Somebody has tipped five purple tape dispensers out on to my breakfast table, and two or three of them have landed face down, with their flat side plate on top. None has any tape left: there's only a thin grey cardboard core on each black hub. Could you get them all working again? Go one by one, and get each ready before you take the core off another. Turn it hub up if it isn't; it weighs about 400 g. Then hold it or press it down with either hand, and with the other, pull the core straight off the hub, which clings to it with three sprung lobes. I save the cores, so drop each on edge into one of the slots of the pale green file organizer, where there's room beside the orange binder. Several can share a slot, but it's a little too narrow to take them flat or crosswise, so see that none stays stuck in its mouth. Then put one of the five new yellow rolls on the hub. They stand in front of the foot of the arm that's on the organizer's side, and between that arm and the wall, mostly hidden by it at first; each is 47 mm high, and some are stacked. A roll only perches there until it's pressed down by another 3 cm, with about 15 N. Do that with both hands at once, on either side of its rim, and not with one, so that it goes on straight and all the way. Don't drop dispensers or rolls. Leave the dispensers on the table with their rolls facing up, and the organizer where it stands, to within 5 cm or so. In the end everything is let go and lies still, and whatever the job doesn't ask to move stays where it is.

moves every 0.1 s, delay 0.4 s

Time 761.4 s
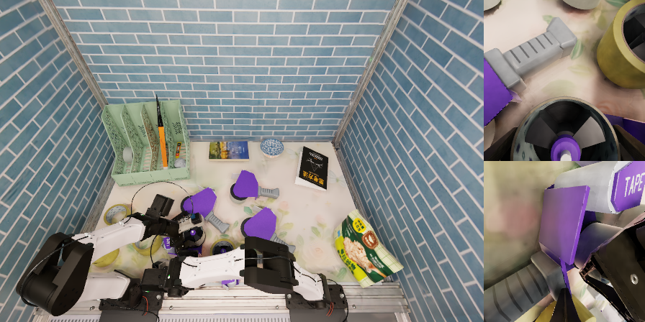C550 R461709315498580561497439579000 L460711336562577513523498403090

R523558477481500487500 L500500502501500500489
R522558477481500487500 L500500502501500500489
R522558476481500487500 L500500502501500500489
R521557477481500487500 L502494505502500498490
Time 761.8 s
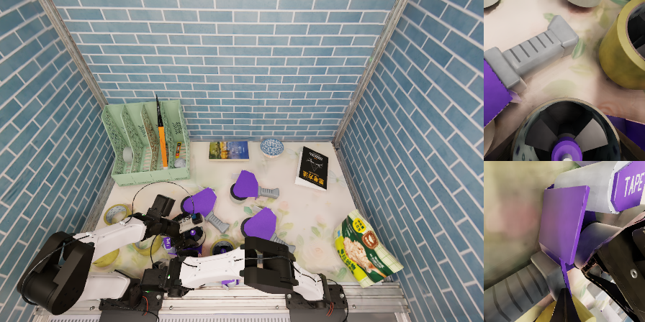C550 R461709315498579561497439579000 L460711336562578513523498403080

R522557477481500487500 L505488508504501496490
R523558476481500486500 L507480510506501495490
R523558476481500486500 L509472511507502494490
R523558477481500486500 L509464511507502494490
R522558477481500487500 L508455511507502494490
R522558477481501487500 L509457511507502494490
R522558476481500487500 L510455510508502493490
R523558476480500486500 L511455510508503492490
R523558476480501486500 L510454510508502492490
R523558476480501486500 L511458510508502492490
R523558476480501486500 L511459510509503492490
